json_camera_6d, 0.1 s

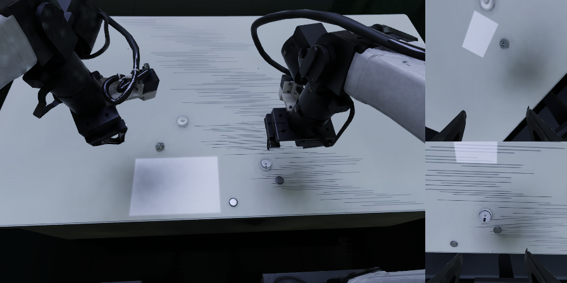R 154 6 504, -3 43 90, 100 -5 5, 70. L -195 -33 470, 2 37 93, 50 80 -33, 69. Camera 561, 3 -47 -88
{"right": {"position": [0.154, 0.006, 0.504], "rotation": [-0.068, -0.900, 0.431, 0.997, -0.049, 0.054], "gripper": 0.070}, "left": {"position": [-0.195, -0.033, 0.470], "rotation": [0.868, -0.467, 0.167, 0.496, 0.804, -0.328], "gripper": 0.069}}

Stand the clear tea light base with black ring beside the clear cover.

{"right": {"position": [0.134, 0.031, 0.548], "rotation": [-0.043, -0.870, 0.491, 0.999, -0.030, 0.035], "gripper": 0.062}, "left": {"position": [-0.170, -0.020, 0.529], "rotation": [0.993, -0.094, 0.075, 0.118, 0.882, -0.455], "gripper": 0.061}}
